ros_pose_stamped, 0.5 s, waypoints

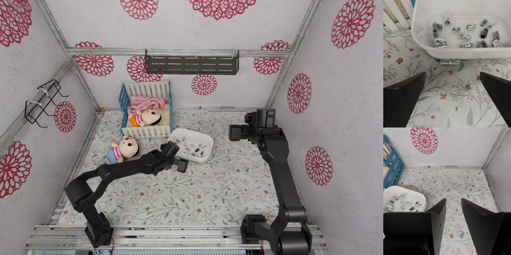R 353 -306 278, 77 1 -64, 0 -100 -1, 24. L 334 29 57, 57 -21 -80, -34 -94 0, 86. Camera -126 -65 881, 63 0 -77, -1 -100 0
right_pose: {position: {x: 0.3526, y: -0.3064, z: 0.2784}, orientation: {x: -0.906, y: 0.004, z: -0.423, w: 0.006}}
right_gripper: {position: 0.0238}
left_pose: {position: {x: 0.3340, y: 0.0288, z: 0.0571}, orientation: {x: 0.934, y: -0.165, z: 0.313, w: 0.056}}
left_gripper: {position: 0.0860}

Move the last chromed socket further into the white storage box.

right_gripper: {position: 0.0256}
left_pose: {position: {x: 0.3670, y: 0.0195, z: 0.0152}, orientation: {x: 0.933, y: -0.168, z: 0.314, w: 0.058}}
left_gripper: {position: 0.0606}
